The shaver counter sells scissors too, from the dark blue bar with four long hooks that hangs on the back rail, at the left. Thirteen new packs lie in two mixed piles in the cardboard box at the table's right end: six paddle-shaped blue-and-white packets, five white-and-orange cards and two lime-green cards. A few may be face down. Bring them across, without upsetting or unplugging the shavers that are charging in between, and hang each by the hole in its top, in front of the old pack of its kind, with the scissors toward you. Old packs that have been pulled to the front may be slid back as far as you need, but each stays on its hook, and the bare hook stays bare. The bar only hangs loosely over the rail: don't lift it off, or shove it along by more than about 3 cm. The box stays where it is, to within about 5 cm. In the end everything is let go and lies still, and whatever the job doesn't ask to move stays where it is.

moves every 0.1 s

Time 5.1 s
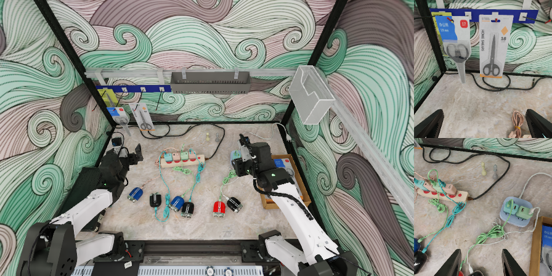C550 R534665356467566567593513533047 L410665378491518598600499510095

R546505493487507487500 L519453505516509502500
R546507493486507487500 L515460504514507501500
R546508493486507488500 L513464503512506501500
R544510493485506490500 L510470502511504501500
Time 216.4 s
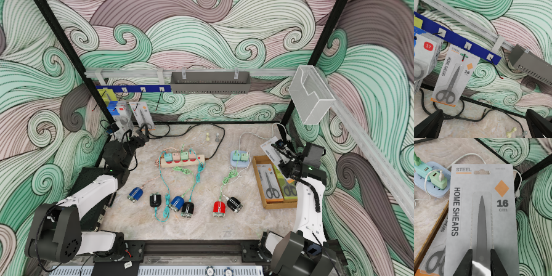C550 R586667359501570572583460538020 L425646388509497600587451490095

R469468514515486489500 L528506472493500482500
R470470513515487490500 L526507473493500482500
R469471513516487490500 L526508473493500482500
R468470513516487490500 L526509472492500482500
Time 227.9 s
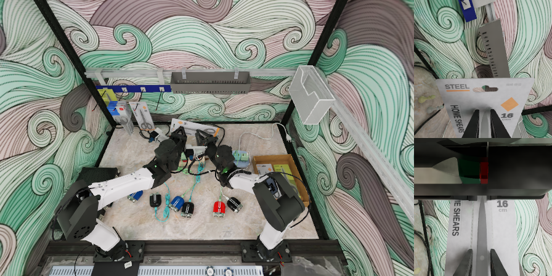C550 R490648385442483580529404501020 L474643385511501599530405498013

R501500500500501500527
R501500500500501500527
R508502494500501500516 L497498504
R514503488 L495495508501500501500
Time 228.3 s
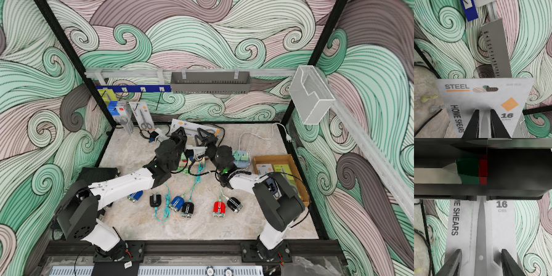C550 R491650384442485580528404502046 L474644385512503599531405499013

R526504481497502500500 L489492513502500504500
R535497479496503501500 L483488518502500507500
R530493484496503502500 L487487515503500507500
R534499490490504501500 L483483513503501511500
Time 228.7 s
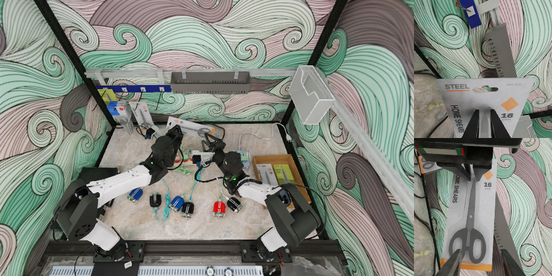C550 R499649377444486582529404503046 L469645389510505599537407501013

R536509492483505500500 L480481512504502516500
R530515495483505499500 L482480510504501514500
R532516494479506500500 L477478509504501517500
R534522495475507500500 L476478507504502521500
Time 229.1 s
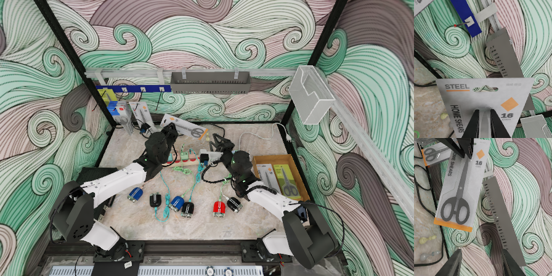C550 R507648374447494585530405511046 L463644392509506599549413501013

R543524494471510500500 L470478507504502525500
R547521492470511501500 L464477509505501527500
R545520491470512502500 L466479508504502528500
R544519491470513502500 L468482508503503529500
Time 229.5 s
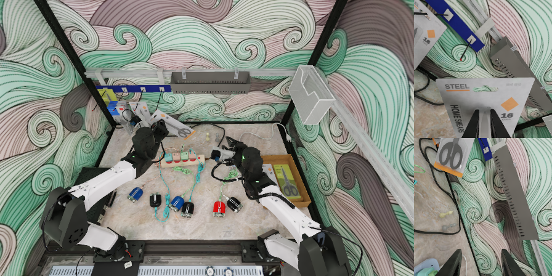C550 R523651372459517590533411532046 L449641395507508599570429501013

R542520490470513503500 L468482508502503530500
R542520489470514504500 L468480508503504530500
R542519487471515505500 L468478508503504530500
R542517485472516505500 L468478508504504530500
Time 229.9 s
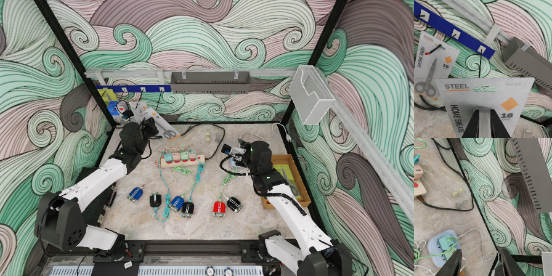C550 R536655370471539588541422548046 L437640397506513599587451501013

R541515484474517506500 L471483507504505530500
R541514484475517506500 L472489506503505530500
R540514484475518507500 L474499504503506529500
R540515485475518507500 L475507502504507529500
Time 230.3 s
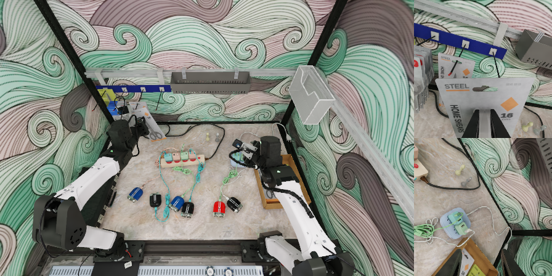C550 R549656367484556582554436555046 L426641399505516599597476499013

R536518485476518507500 L476517501504506526500
R533521485477517508500 L477524502504504523500
R524518486482513506500 L484513503505503516500
R525518487482514507500 L485507510507502512500
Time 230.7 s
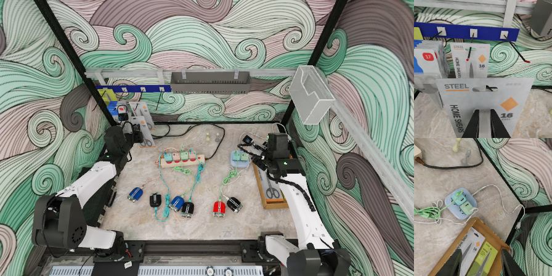C550 R559661364493570571566449556046 L419651398505520598600495496013

R526518488482516508500 L484507517507500508500
R531519488480519509500 L485508523506499506500
R532521487480520509500 L487508525504498504500
R531522485480520509500 L493499522505499503500
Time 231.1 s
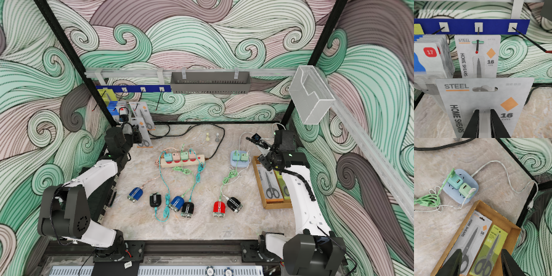C550 R568666362500581559578463551046 L414658403503521598600500497013

R531522485480520509500 L495488519506500502500
R530521485480520510500 L496479515508500502500
R531520485480521510500 L496478512509500502500
R530520484480521510500 L497483510507500502500
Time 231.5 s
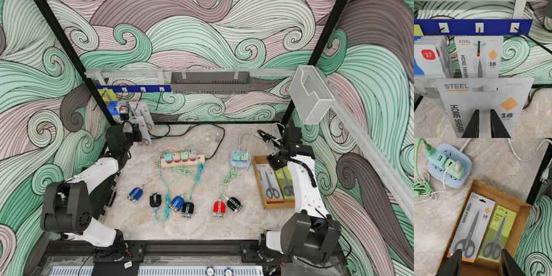C550 R577671360503589545588476540046 L414657405503520598600500497013

R528520483481521510500 L498486509506500502500
R518514486486515508500 L498487509506500501500
R516513486487514508500 L498487509506500501500
R515510487487513507500 L498488507505500501500
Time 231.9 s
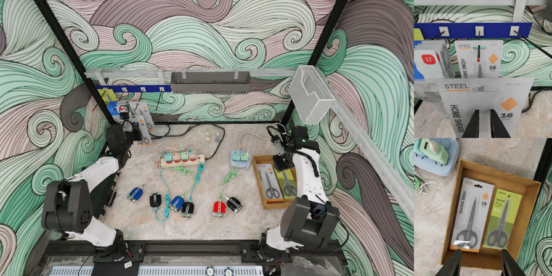C550 R586677357504595531596488526046 L414656406503518598600501497013

R517511488487514507500 L498491504504500501500
R511509489490510506500 L499494502
R509508489491509506500
R508506490492508505500
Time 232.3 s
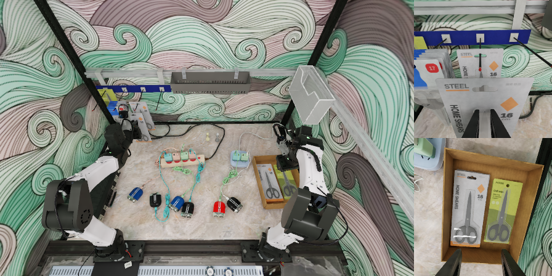C550 R590679355502597523598493517046 L413654407502515599600502497013

R509506491492508505500 L500502500
R508507491492507505500
R507506491492507505500
R507505492492507505500
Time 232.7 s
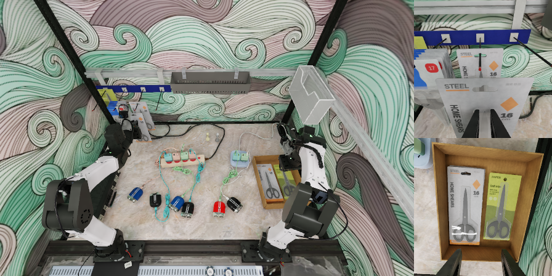C550 R593681355501598519599496512046 L413654407503515599600502497013

R507506492492507505500
R504505492493506504500
R502503492494504504500
R500501492495503503500
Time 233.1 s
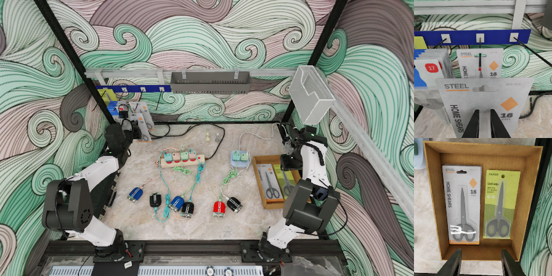C550 R594682355501599516600498508046 L413654407503515599600502497013

R500501493496502503500
R500502493496502503500
R500502493496502503500
R500501494497502503500
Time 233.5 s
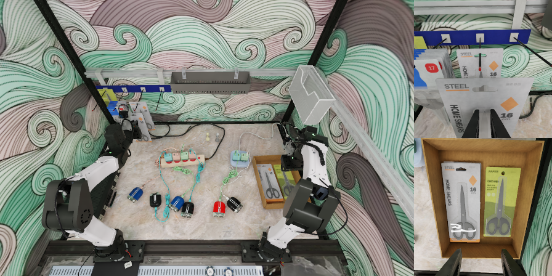C550 R594682354500599514600499507046 L413654407503515599600502497013

R499501497
R498500498
hold
hold
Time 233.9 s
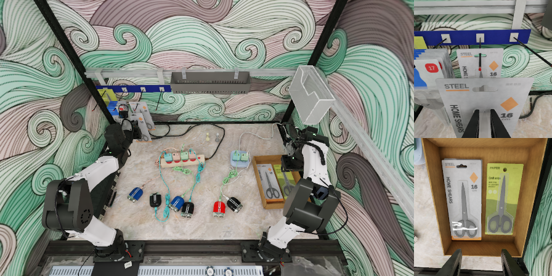C550 R594682353498599513600501506046 L413654407503515599600502497013

hold
hold
hold
R499503501502500499495 L499501503
R497507501504500499495 L498501506
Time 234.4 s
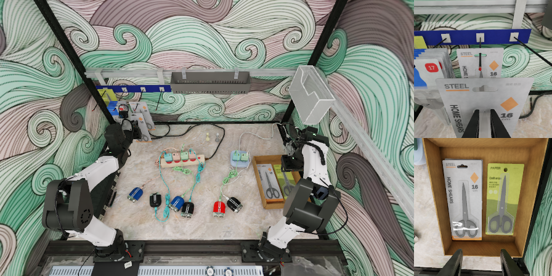C550 R594682353498599513600502506043 L413654407502515599600502497013

R492516501510500499500 L497501511
R487523501516501499500 L497500514500499500500
R484525504523501498500 L498499513
R485524510528501497500 L499499511
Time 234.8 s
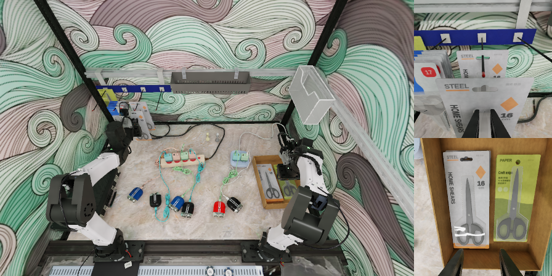C550 R589693348496598521600503504041 L412654412502515599600502498013

R485525517531500497500 L499499508
R485523521532499497500 L499499507
R491512523526498497500 L499500505
R495507524523498496500 L499499504
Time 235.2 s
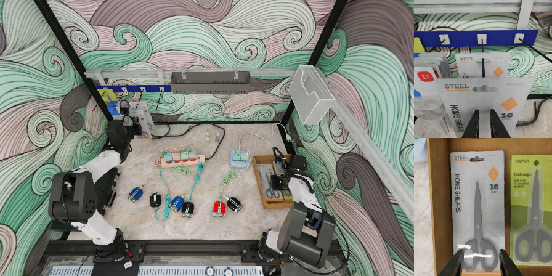C550 R584703348497592540600502504041 L412654414502515599600502498013

R497505524521498496500 L499500503
R494509516519498497500 L499499503
R494507512515499498500 L500500502
R497502513513499497500
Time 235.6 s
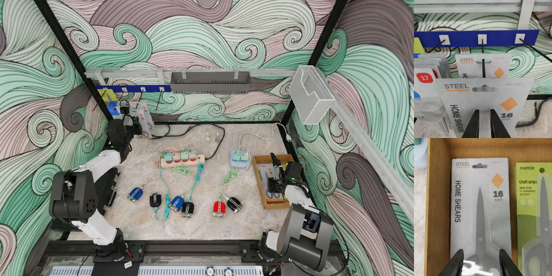C550 R583709350497587550600501504041 L412654414502515599600502498013

R499499514512499497500
R499501511510499497500
R498503508508499498500
R498505507506499498500
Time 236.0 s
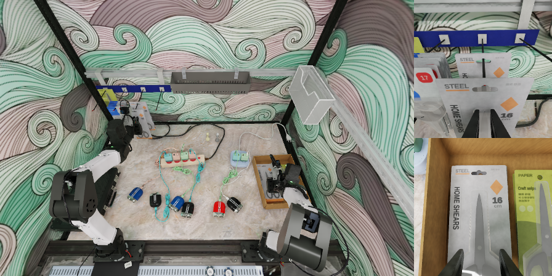C550 R583710351498584555600500504041 L412655414502515599600502498013

R498504506505498499500
R497505505504498499500
R497505503504499499500
R498504502503499499500
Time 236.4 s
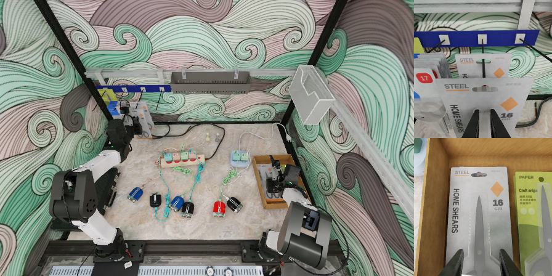C550 R583711352498583556600500504041 L412654414502515599600502498013

R498503502503499499500
R498501503503499499500
R498501503503499499500
R498501502503499499500
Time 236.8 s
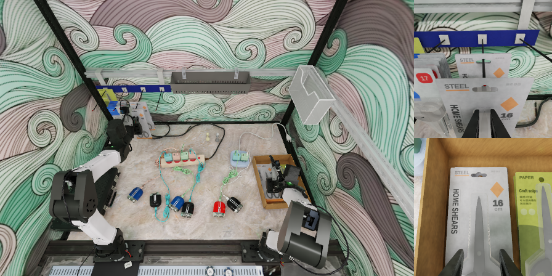C550 R583711352498582557600499504041 L412654414502515599600502498013

R498502501
R497501501
R498499502
R499497503
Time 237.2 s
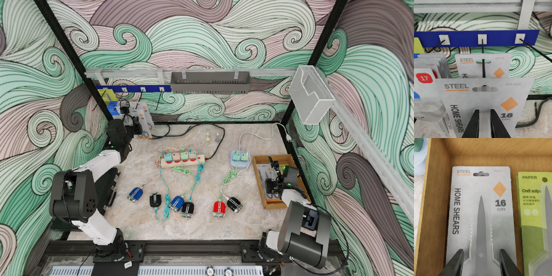C550 R582712352498582558600499505041 L412654414502515599600502498013

R500498501
hold
hold
hold
hold
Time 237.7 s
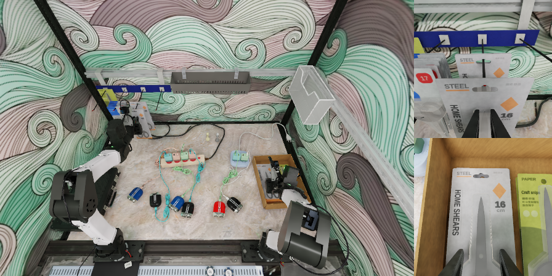C550 R582712353498581559600499505041 L412654414502515599600502498013

hold
hold
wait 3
R500502500498500500500 L500499501
R500504501 L500499502
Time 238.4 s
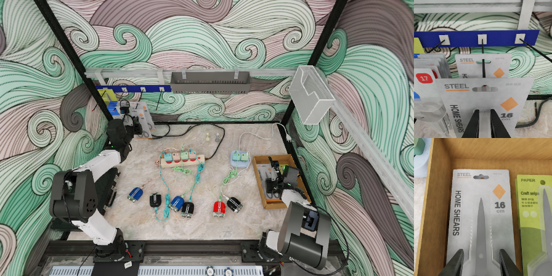C550 R582712353498581559600498505041 L412654415502515599600502498013

R500505501497499501500 L499499503
R501507501497500501500 L499500503
R501507501497500501500 L500501503
R502504502 L500502503
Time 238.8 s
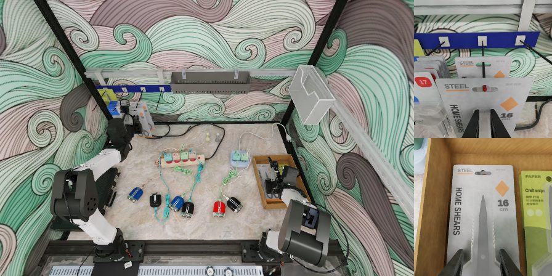C550 R582713353497582557600500506041 L412654416502514599600502498013

R502502503 L500502503
R502501503 L500502502
R502501503 L500502501
R502501503
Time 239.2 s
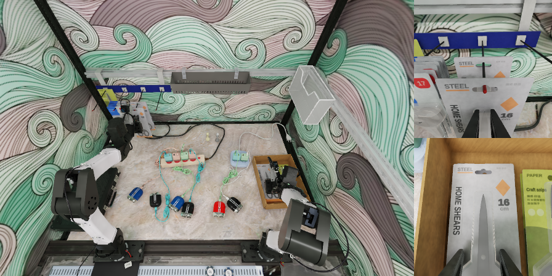C550 R582714353497582557600500506041 L412654416502515599600502498013

R502500503
R502500502
hold
hold
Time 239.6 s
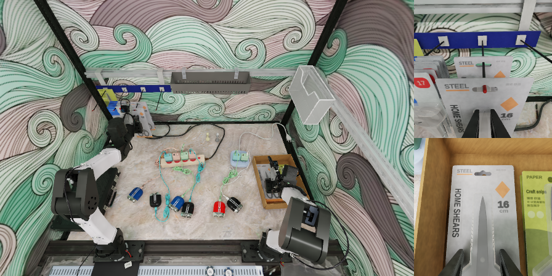C550 R582714353497582557600500506041 L412654416502515599600502498013

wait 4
R501500500499500500495 L500501502
R501500500499500500495 L500503504
R500500499499500500490 L500504511
R500501499500500500490 L500504517
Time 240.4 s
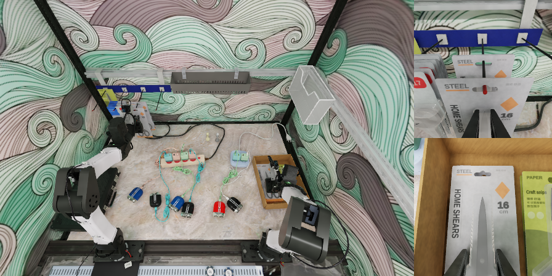C550 R582714353496583556600500506031 L412656419502516599600502498013

R500500499500500500490 L500503520
R500500499500500499490 L500501518
R500500499500500499490 L500502515501500500500
R500500499500500499490 L500502512
